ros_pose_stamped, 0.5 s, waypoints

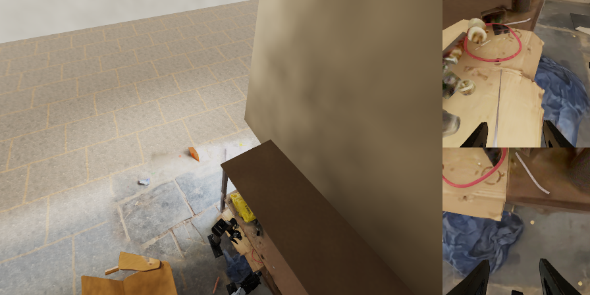R 196 -171 109, 47 13 -87, 26 -96 0, 54. L 225 160 68, 33 -79 -52, -91 -42 6, 59. Camera -125 -211 2218, 24 55 -80, 92 -40 0
right_pose: {position: {x: 0.1958, y: -0.1708, z: 0.1093}, orientation: {x: -0.959, y: -0.129, z: -0.250, w: 0.034}}
right_gripper: {position: 0.0539}
left_pose: {position: {x: 0.2246, y: 0.1604, z: 0.0677}, orientation: {x: 0.742, y: -0.458, z: 0.399, w: 0.284}}
left_gripper: {position: 0.0594}

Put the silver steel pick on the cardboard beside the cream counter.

right_pose: {position: {x: 0.1963, y: -0.1701, z: 0.1096}, orientation: {x: -0.957, y: -0.135, z: -0.254, w: 0.030}}
right_gripper: {position: 0.0537}
left_pose: {position: {x: 0.2293, y: 0.1621, z: 0.0736}, orientation: {x: 0.735, y: -0.463, z: 0.411, w: 0.275}}
left_gripper: {position: 0.0602}
